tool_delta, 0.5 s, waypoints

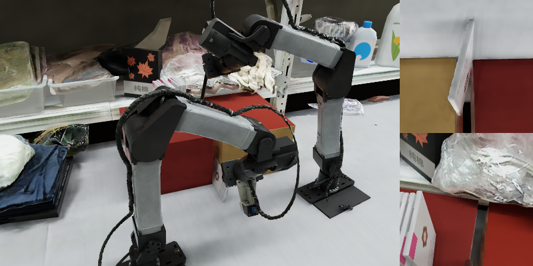R 25 311 880, -41 46 79, 88 -2 47, 12. L 91 562 695, -21 74 63, -95 -1 -31, 46. Camera 687, 0 52 86, 100 0 0

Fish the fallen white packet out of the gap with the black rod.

R521588530514492537488 L492496514498516501499
